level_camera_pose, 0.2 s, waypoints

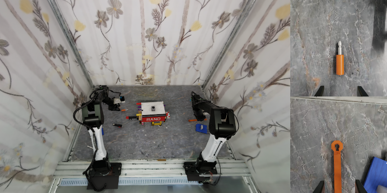R 466 853 483, 49 87 4, 10 -1 -99, 39. L -215 839 569, 50 86 7, 15 -1 -99, 41. Camera 893, 1 77 64, 100 -1 0
R617713371549587504510499401039 L446710392550586507515499401041

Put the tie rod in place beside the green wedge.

R618716371550587505512499401039 L446710392550586507515499401042
